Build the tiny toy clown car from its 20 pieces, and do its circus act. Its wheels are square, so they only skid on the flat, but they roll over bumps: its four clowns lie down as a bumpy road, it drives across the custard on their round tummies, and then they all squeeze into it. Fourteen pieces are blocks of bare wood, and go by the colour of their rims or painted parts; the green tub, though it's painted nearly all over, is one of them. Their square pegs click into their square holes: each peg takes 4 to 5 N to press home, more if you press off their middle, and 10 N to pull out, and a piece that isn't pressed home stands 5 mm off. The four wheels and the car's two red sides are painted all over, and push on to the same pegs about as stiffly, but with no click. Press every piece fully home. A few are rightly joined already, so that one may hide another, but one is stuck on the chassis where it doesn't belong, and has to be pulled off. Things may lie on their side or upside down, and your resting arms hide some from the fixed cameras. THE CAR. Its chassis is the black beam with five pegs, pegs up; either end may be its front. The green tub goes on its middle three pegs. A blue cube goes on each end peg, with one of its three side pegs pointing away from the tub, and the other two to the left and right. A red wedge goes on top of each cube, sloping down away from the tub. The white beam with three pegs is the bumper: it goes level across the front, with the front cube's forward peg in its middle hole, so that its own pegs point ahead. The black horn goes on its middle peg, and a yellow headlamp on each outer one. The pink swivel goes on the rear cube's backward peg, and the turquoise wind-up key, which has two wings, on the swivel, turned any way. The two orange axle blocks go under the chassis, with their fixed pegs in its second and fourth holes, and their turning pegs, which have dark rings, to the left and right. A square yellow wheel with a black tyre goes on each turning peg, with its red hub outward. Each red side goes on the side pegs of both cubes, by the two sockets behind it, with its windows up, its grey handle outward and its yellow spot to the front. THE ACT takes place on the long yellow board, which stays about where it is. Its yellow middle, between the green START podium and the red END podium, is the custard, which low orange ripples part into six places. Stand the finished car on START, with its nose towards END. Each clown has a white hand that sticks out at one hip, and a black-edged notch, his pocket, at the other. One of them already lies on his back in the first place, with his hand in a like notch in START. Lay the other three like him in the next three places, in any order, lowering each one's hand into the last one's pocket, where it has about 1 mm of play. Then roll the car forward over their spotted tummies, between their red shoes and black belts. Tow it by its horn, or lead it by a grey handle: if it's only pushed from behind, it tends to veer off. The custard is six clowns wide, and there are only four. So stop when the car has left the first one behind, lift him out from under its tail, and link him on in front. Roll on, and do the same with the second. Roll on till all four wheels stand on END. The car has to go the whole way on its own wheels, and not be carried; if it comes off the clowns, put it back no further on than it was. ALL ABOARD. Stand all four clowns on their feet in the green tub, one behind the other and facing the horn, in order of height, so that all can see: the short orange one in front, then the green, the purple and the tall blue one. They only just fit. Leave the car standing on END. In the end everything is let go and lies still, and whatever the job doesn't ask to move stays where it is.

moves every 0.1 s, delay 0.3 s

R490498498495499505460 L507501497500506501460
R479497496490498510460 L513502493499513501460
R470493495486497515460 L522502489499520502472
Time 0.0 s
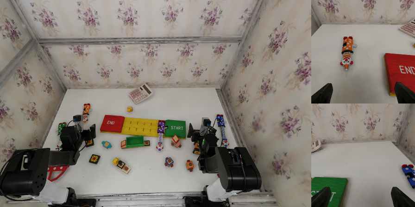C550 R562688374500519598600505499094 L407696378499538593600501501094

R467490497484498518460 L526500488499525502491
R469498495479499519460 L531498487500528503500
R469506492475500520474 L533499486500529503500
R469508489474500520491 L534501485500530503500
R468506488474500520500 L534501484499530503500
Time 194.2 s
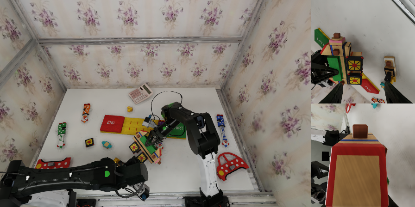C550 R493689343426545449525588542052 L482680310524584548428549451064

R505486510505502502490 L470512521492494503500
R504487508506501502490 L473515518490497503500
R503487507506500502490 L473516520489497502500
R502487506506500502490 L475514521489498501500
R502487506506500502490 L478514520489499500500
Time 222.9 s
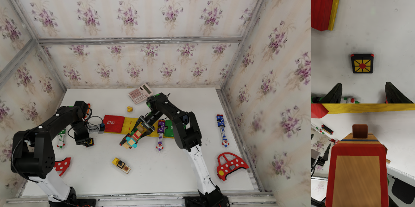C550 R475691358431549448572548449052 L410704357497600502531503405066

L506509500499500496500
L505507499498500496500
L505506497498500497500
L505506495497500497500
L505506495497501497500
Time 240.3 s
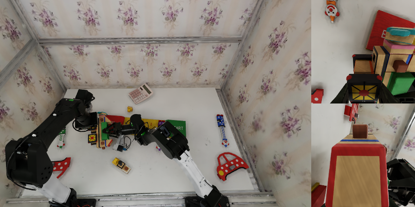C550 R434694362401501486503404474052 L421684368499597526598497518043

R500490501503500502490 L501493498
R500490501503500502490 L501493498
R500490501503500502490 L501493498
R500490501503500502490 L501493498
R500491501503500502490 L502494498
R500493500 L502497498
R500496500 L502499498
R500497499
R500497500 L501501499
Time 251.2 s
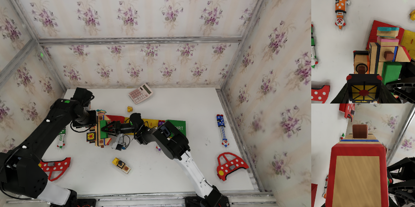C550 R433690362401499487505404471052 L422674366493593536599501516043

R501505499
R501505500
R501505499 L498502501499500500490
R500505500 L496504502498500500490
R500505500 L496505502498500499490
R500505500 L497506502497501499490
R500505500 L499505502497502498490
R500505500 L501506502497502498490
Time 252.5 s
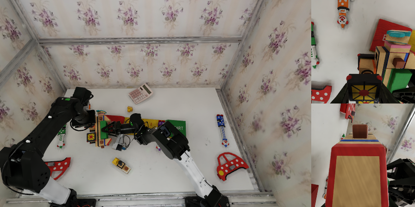C550 R433691362401499486505404471052 L419677367492594532598502518043

L504501500499502498490
L504501500499502498490
L503501500
L503501499
L503501499
L504501499
L504501499
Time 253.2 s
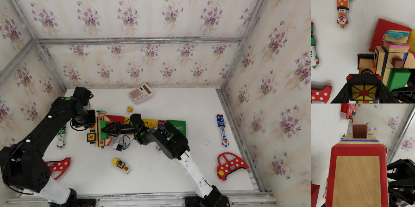C550 R433691362401499486505404471052 L419677367492595532598502518043

L503501499
L503501499
L503501499
L502500499
hold
hold
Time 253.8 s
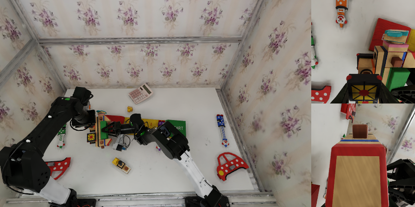C550 R433691362401499486505404471052 L419677367493595531599501517043

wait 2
R500500500 L504500500
L507500499500502500490
L506503500499502500490
L504506500498501501490
L504509500497501501490
L503510500497501501490
L503510500497501501490
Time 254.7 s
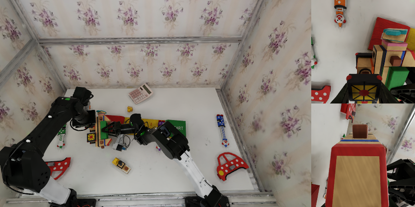C550 R433691362401499486505404471052 L420677367494595531599501516043

L502510500497501501490
L502511500496501501490
L502512500496501501490
L502512500496500501490
L501513499496500501490
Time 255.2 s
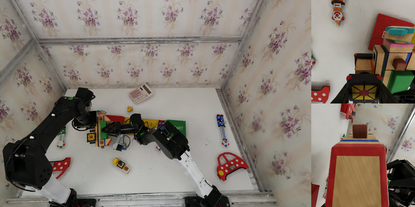C550 R433691362401499486505404471052 L420680367494596527599502515043

R500497500 L501511499497500501490
R500495500 L501508499
R499490498503499503490 L500508499
R499485497505499504490 L498508499
R499480496507498505490 L498509498498499501490
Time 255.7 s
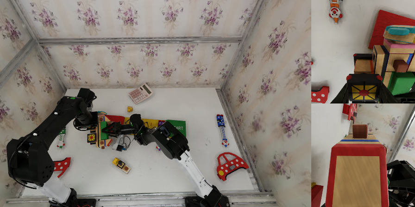C550 R433693361401500486504404473052 L420683367494597524599503515043

R499475496508498507490 L499511498
R499470495510498508490 L500512498
R499466494511497510490 L499513497
R500461494513497511490 L499514497
R500456493515497512490 L499515497
R500458493514497511490 L499515497497500501490
R499455492515496512490 L498515496497500501490
R499452491515496513490 L498516496497499501490
R499450491516496514490 L498516496497499501490
R499450491516496514490 L498516496497499501490
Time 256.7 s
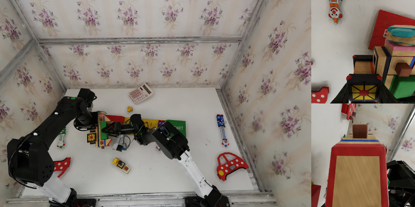C550 R433692361401499486505404472052 L421683368494597524599503515043

R499450491516496514490 L498516496497499501490
R499450491517496514490 L498516496497499501490
R499450491517496514490 L498516496497499501490
R499450491517496514490 L498516496497499501490
R499450491517496514490 L498516496497499501490
R499450491516496514490 L498516496497499501490
R499451491516496514490 L498516496497499501490
R499463494512497510490 L498516496497499501490
R500487498504499503490 L498516496497499501490
R500499500500500500490 L498516496497499501490
L498516496497499501490
R500497499 L498515496497499501490
R500495499 L498512495497499501490
R500492500503500503490 L498509495497500501490
R500491500504500503490 L498507496497500501490
R499490500504500504490 L498506496497500501490
R499490500504500504490 L498506495497500501490
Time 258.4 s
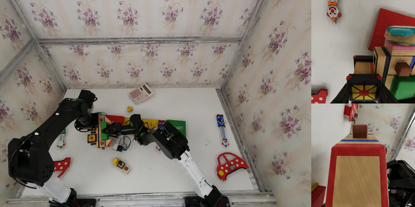C550 R434694361401501486503403474052 L420686368494597524599503515043

R500489500504500504490 L498506495497500501490
R500489500504500504490 L498505496497500501490
R499489500504500504490 L498505496497500501490
R499489500504500504490 L498505495497500501490
R500489500504500504490 L499501497
R499489500504500504490 L500493499499500500490
R499489500504500504490 L500489500500500500490
R499489500504500504490 L500489500
R499490500504500503490 L500490500
R499491500504500503490 L500492500
R499492500503500503490 L500493500
R499492500503500503490 L500493500
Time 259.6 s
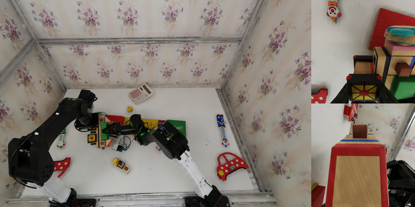C550 R434693361401500486503404474052 L421685368494597524599503515043

R499492500503500503490 L500493500
R499492500503500503490 L500493500
R499492500503500503490 L500493500
R499493500503500502490 L500494500
R499494500 L500496500
R499495500 L500497500
R499496500 L500498500
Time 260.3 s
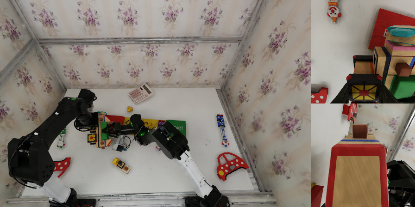C550 R434693361401499486505404473052 L421684368494597524599502515043

R499496500
R499496500
R499496500
R499496500 L500498501
R499496500
R499496500
R499497500
R500497501
R500497501
R500497500
R499497500
R499497500
R500497501
R500497501
R500501500499500499490 L499500500
R500505500498500498490 L500500500
R500505500 L500500500500500500523
R500505500 L500500500500500500523
R500505500 L500500500500500500520
R500506500497500498490
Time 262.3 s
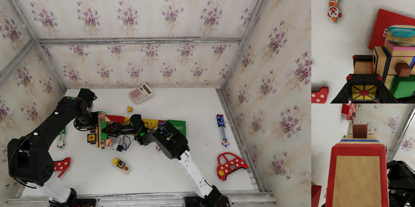C550 R434692361401499486505404472052 L421683367494597524599502515043

R500506500497500498490 L502500500
R500506500497500498490
R500506500497500498490
R500506500497500498490
R500513502497500498490
R499520504497500498490
R499520504497500498490 L504492498
R500520504497500498490 L505484495
R501520503496500497490 L505475492
R502524503495501495490 L504469489
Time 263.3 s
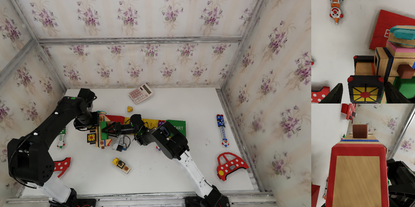C550 R433691361401497485507405469052 L420683368493597524599503515064

R510523515493504494490 L504465486
R519520527493507494490 L503464484
R525516534493509494490 L503460481
R530512541492511494490 L502457479
R527511536492510494490 L501464480
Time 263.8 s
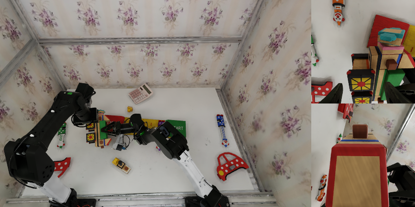C550 R433689362401495484510406467052 L422672367494596525599503515064

R523509530492508494490 L509489474495495499491
R519506524492507494490 L517514468492489498491
R514505517493506495490 L516519472493489498495
R513504515493505495490 L516520473495486498500
R513505516493505496490 L516519475498483497500
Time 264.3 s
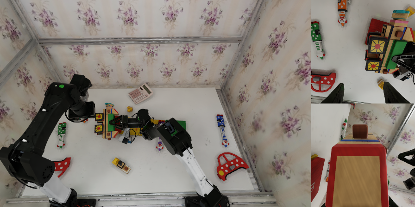C550 R442690373400496493506406467052 L424661363494596526599501516058

R513506516493505495490 L517519475498482497500
R513507516493505495490 L521521476499481497500
R512506515493505495490 L522522477500479496500
R511505513493505496490 L519522478499480497500
R509505511493504496490 L520522478499479496500
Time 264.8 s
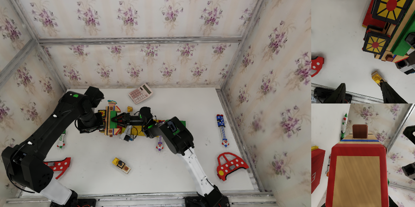C550 R444688377400496496505406467052 L432671353493599515595502530055

R508506509493504496490 L522522478499478496500
R507507508493503496490 L521522477499479496500
R507507508493503496490 L522523475498479496500
R507507508493503496490 L522524475498478495500
R507507508493503496490 L521522476498480495500
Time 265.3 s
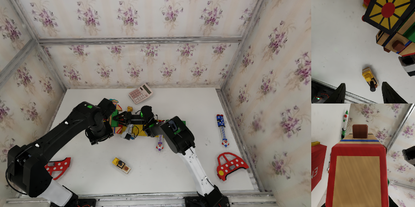C550 R446688379400496497504406467052 L443682343493599509586502550055

R507507508493503496490 L522523476498479495500
R506507507494503496490 L522523476498479495500
R504506505495503497490 L520522478498480496500
R502507501496502498490 L517520480498482496500
R501507499496501498490 L514518483498484497500
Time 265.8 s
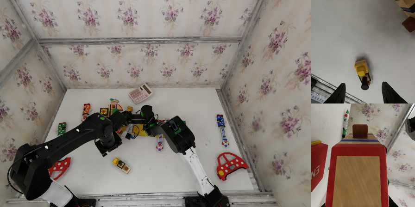C550 R447688380400498499502405469052 L452692335495600505574501567055

R500508499496501498490 L511518484497486498500
R500507499497501498490 L506514487497490499500
R500506499497501499490 L504513489497491500500
R500506499497501499490 L502514489496493500500
R500505499 L501514488496494501500
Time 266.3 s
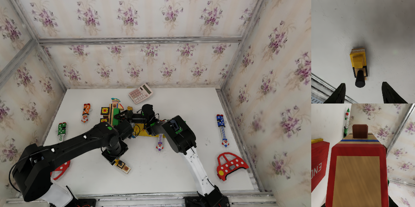C550 R447688381400499499501405470052 L458697329499600503563498577055

R500505499 L500514487496494501500
R500505499 L499511489496496501500
R500506499 L497512491497497502500
R500505499 L496513492497498502500
R500505499 L495515491497498502500
